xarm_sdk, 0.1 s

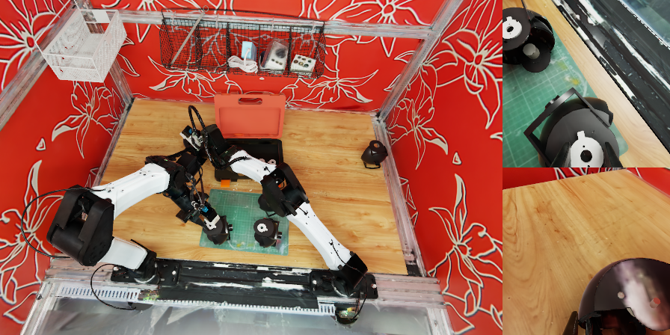R 460 248 40, 39 78 -49, 90 -43 3, 4. L 137 119 104, -34 -58 -74, -83 55 -6, 26. Camera -153 -9 897, 54 1 -84, 6 -100 2
right.set_servo_cartesian([459.9, 248.0, 40.1, 176.3, -60.9, 68.0])
right.set_gripper_position(40)
left.set_servo_cartesian([136.5, 118.6, 104.1, -175.7, -42.1, -126.3])
left.set_gripper_position(226)

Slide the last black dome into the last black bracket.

right.set_servo_cartesian([458.0, 245.1, 60.6, 177.3, -59.7, 67.0])
right.set_gripper_position(0)
left.set_servo_cartesian([136.6, 118.7, 104.2, -175.6, -42.1, -126.3])
left.set_gripper_position(197)
